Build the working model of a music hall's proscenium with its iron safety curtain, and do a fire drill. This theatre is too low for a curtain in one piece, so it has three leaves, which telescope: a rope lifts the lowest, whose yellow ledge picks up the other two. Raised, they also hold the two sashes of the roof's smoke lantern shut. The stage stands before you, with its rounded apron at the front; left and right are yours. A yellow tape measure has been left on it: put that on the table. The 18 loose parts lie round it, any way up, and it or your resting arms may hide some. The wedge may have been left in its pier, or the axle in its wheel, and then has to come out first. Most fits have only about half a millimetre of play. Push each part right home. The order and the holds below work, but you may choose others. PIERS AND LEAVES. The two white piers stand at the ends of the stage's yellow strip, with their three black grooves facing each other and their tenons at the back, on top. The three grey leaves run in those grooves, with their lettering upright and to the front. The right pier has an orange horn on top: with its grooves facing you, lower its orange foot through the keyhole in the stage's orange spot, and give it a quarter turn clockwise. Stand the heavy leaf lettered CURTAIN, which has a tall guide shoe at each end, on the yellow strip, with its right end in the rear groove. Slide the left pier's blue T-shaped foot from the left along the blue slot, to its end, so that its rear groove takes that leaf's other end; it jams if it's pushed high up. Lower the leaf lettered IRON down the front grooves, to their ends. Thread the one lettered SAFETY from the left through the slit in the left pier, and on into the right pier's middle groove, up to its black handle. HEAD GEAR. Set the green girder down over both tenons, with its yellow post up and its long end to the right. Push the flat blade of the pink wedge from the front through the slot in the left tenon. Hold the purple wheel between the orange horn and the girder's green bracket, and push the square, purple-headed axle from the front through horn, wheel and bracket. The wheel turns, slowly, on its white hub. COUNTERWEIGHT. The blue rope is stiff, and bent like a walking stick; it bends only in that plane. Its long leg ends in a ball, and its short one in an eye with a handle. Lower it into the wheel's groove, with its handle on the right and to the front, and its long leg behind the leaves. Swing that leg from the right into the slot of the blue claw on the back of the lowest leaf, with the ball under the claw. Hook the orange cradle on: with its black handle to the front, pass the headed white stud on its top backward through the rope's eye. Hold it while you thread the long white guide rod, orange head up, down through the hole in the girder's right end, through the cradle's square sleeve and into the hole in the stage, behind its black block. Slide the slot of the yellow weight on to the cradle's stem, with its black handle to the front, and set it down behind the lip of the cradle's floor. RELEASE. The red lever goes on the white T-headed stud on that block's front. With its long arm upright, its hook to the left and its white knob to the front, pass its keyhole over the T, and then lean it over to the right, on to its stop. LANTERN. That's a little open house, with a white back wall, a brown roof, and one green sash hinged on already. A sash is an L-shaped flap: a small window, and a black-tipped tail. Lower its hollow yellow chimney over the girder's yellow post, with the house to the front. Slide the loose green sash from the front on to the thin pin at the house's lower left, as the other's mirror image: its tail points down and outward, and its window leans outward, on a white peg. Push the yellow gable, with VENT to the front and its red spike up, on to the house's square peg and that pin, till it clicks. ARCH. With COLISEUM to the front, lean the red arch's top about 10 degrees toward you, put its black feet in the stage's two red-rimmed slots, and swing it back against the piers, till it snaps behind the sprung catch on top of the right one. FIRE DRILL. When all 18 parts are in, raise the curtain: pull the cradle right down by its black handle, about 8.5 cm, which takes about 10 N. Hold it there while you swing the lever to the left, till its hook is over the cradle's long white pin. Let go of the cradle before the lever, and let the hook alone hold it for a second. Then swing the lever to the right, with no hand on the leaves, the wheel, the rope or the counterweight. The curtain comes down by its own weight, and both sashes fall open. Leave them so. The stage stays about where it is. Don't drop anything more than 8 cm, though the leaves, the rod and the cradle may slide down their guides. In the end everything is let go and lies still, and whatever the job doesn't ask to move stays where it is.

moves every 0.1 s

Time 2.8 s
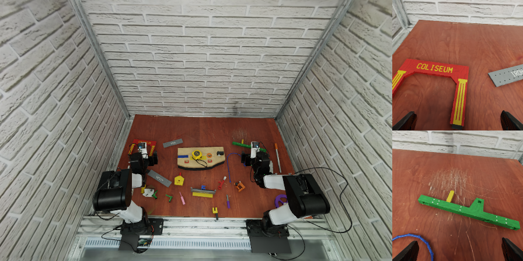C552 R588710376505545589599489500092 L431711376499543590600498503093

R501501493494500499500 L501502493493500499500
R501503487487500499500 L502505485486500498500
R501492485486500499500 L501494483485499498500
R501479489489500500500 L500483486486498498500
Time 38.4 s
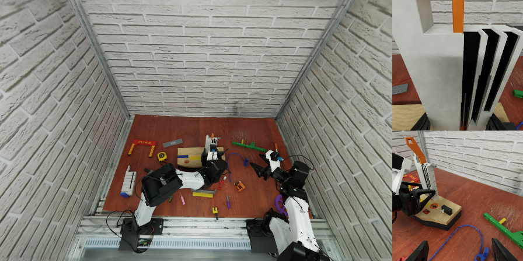C552 R578677345438522575577500564070 L525692370500520598600500500060

L501520500500496500490
L499518499500498500490
L498509499
L498503499501498498490
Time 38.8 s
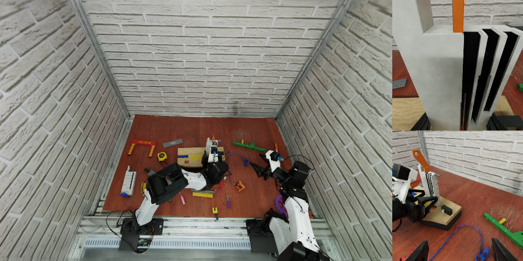C552 R578677345438522575577500564070 L526698371498521598600503502060

L497501498
L497500498
L497500498
L497500498
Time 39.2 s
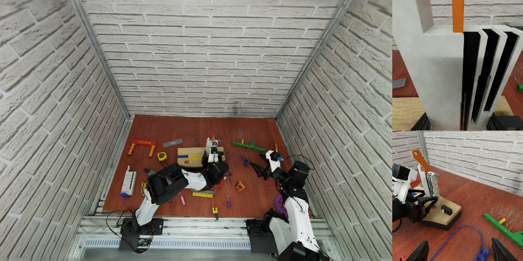C552 R578677345438522575577500564070 L526698371497521598600502502060

L497501499
L497501499
L497502499
L498502499
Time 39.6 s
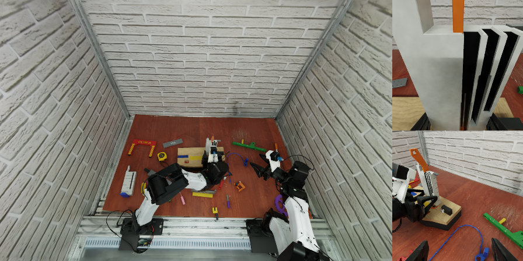C552 R578677345438522575577500564070 L525698370496520598600500504060

L498503499
L498503499
L499503499
L499505498501500501490
L500507498502500500490
L500507498
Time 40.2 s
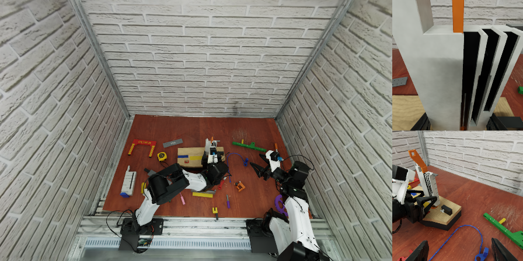C552 R578677345438522575577500564070 L525699370496519598600499504060

L500506499
L500503500
hold
L500503500
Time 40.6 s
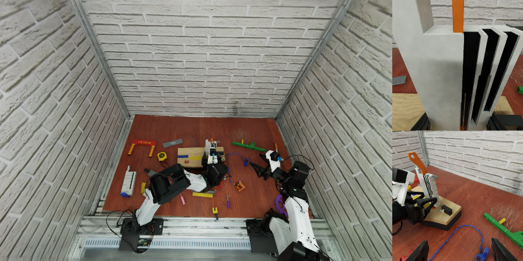C552 R578677345438522575577500564070 L525700370496518598600498504060

L500504500
L500506500
L500507500
L500508500
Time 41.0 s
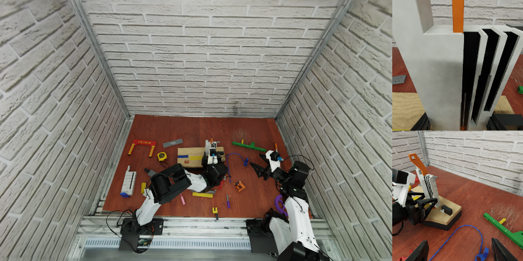C552 R578677345438522575577500564070 L525700370496518598600497505060

L500509500
L500511500499501503490
L500514500499501503490
L500514500498502504490
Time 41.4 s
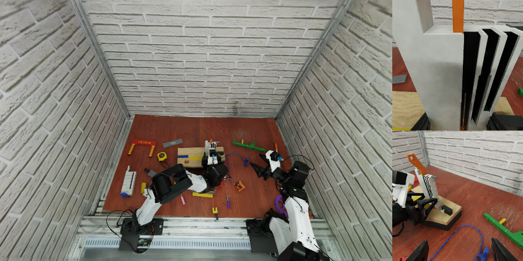C552 R578677345438522575577500564070 L525700370494516599600496506060

L501513500497502504490
L502513500497503505490
L502513500497503505490
L502513500497503505490
L502513500496504505490
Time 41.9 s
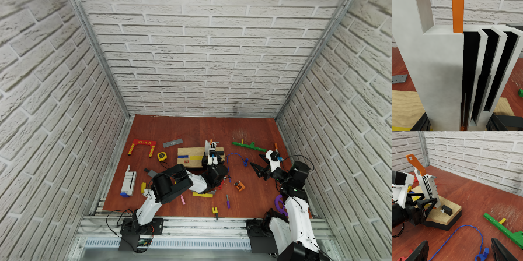C552 R578677345438522575577500564070 L525700370494515599600495507060

L502513500496504505490
L502513499497503505490
L502512499497503505490
L502512499497503505490
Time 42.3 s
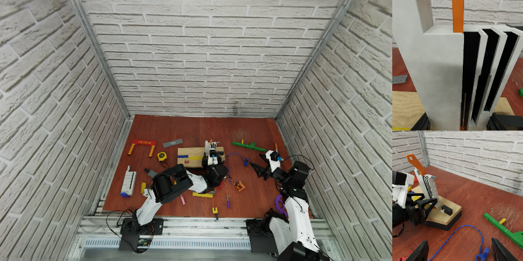C552 R578677345438522575577500564070 L525700370494515599600496507060

L502512499497503504490
L502512499497503503490
L502512499497503503490
L502512499497503503490
L501512499497503503490
L502512499497503503490
